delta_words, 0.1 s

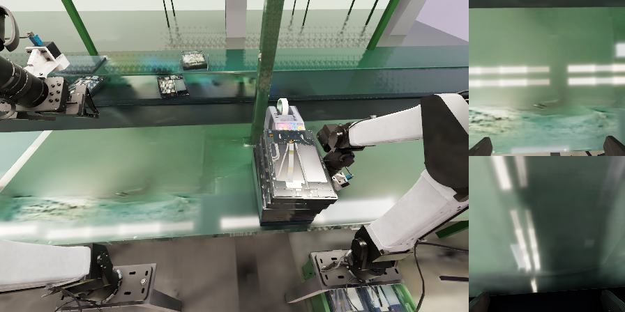R 243 563 344, -34 94 -6, 4 -5 -100, 94. L -360 263 352, -1 88 48, 100 -1 5, 95. Camera 580, 1 75 66, 100 -1 0

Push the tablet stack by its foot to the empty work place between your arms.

R left 34 down 2 away 12 tipaway 1 cw 1 tipleft 5 open 1 L right 0
